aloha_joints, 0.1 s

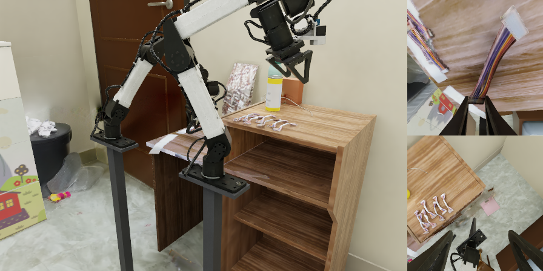R joints -57 66 93 -90 -8 -15, 135 -416 394, 37 -31 -88, -64 -77 0, 94. L joints -16 126 90 -56 -6 2, 386 158 71, -2 13 -99, -32 -94 -11, 27. Camera -644 -741 523, 73 59 -35, 63 -77 0
[-0.280, 2.207, 1.563, -0.979, -0.113, 0.038, 0.29, -1.002, 1.146, 1.626, -1.566, -0.143, -0.270, 1.00]

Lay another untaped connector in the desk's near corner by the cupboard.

[-0.362, 2.183, 1.529, -0.927, -0.049, 0.160, 0.24, -1.002, 1.146, 1.626, -1.566, -0.143, -0.270, 1.00]
